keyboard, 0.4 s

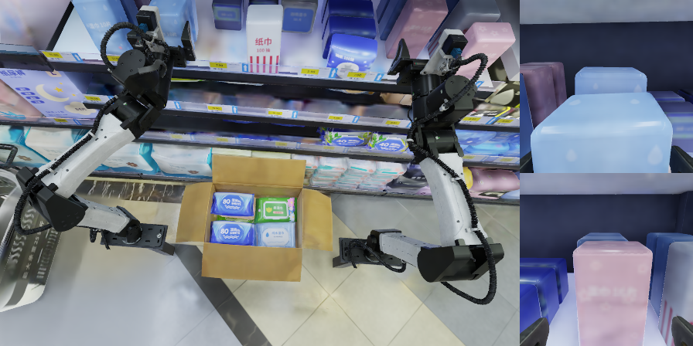R 388 473 530, 7 -18 98, 100 0 -7, 93. L -213 471 581, 7 -17 98, 100 1 -7, 93. Camera 966, 1 92 39, 100 -2 0

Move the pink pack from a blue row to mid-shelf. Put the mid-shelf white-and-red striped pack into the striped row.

L> a4 r2 s19
